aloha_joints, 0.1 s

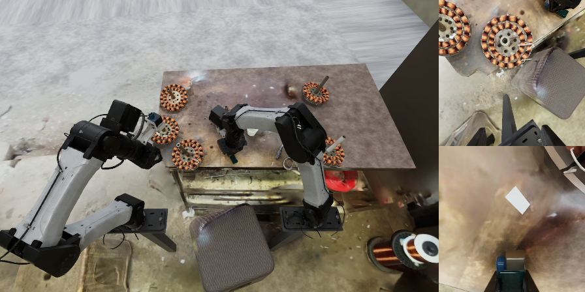R joints 46 120 83 -52 -1 20, 269 -33 15, -1 2 -100, 42 -91 -3, 21. L joints -23 50 64 -80 8 8, 148 221 228, 31 -28 -91, -56 -82 6, 50. Camera -198 22 862, 51 -1 -86, -1 -100 0
[-0.408, 0.875, 1.113, -1.401, 0.138, 0.147, 0.52, 0.795, 2.094, 1.445, -0.913, -0.018, 0.348, 0.22]

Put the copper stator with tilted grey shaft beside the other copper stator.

[-0.408, 0.875, 1.113, -1.401, 0.138, 0.147, 0.53, 0.799, 2.104, 1.446, -0.926, -0.006, 0.356, 0.00]
